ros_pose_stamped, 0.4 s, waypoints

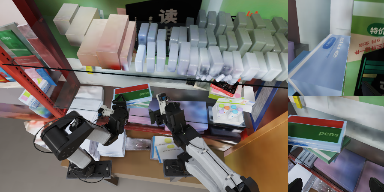R 257 -110 149, 80 35 -49, 39 -92 -2, 92. L 326 79 105, 97 -2 -25, 25 4 97, 71. Camera -133 -47 877, 53 1 -85, -2 -100 -2
right_pose: {position: {x: 0.2573, y: -0.1102, z: 0.1492}, orientation: {x: -0.847, y: -0.165, z: -0.495, w: 0.108}}
right_gripper: {position: 0.0922}
left_pose: {position: {x: 0.3256, y: 0.0788, z: 0.1049}, orientation: {x: 0.553, y: 0.565, z: 0.419, w: 0.447}}
left_gripper: {position: 0.0714}

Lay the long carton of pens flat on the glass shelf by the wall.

right_pose: {position: {x: 0.2549, y: -0.1176, z: 0.1314}, orientation: {x: -0.858, y: -0.160, z: -0.480, w: 0.090}}
left_pose: {position: {x: 0.3255, y: 0.0793, z: 0.1051}, orientation: {x: 0.552, y: 0.567, z: 0.418, w: 0.447}}
left_gripper: {position: 0.0000}
